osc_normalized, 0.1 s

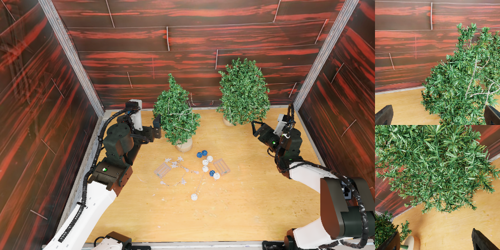R 449 -252 192, 93 30 -20, 8 -71 -70, 78. L 358 199 377, 98 -20 -8, -20 -98 0, 91. Camera -122 47 879, 65 1 -76, -1 -100 -3

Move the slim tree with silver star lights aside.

[0.007, -0.029, 0.079, -0.091, -0.049, 0.031, -0.86, -0.004, -0.039, 0.064, -0.005, -0.014, -0.037, -1.00]
